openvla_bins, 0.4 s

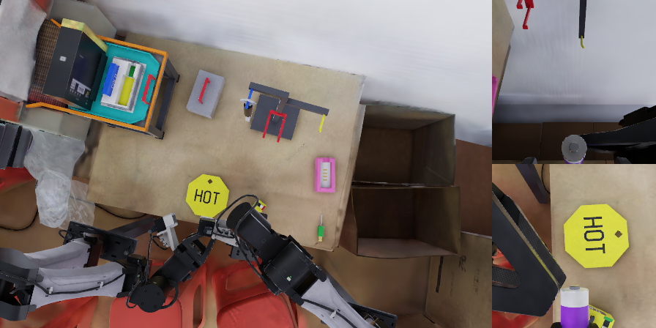R -34 143 765, -49 -6 87, 23 -97 6, 15. L -74 155 770, 71 -71 4, -1 -6 -100, 47. Camera 1010, 0 -6 -100

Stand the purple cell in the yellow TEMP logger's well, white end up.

128 128 128 128 128 128 0 131 124 128 128 128 125 128
